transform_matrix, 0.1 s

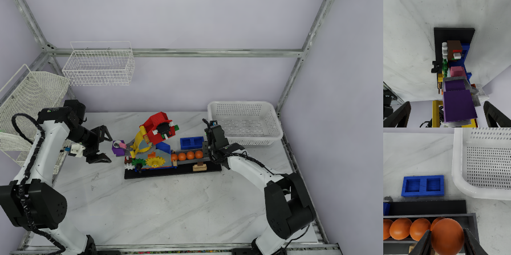R 415 -149 134, 68 6 -73, 8 -100 -1, 39. L 337 261 222, 16 -41 -90, 98 15 10, 90. Camera -120 -41 891, 65 -2 -76, -2 -100 1
right matrix: 0.730 0.081 0.679 0.415 0.055 -0.997 0.060 -0.149 0.682 -0.007 -0.732 0.134; gripper: 0.039
left matrix: -0.090 0.983 0.158 0.337 0.900 0.149 -0.410 0.261 -0.427 0.105 -0.898 0.222; gripper: 0.090

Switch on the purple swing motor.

right matrix: 0.729 0.082 0.680 0.415 0.055 -0.997 0.061 -0.149 0.682 -0.007 -0.731 0.134; gripper: 0.036
left matrix: -0.088 0.983 0.163 0.338 0.900 0.148 -0.409 0.256 -0.426 0.111 -0.898 0.213
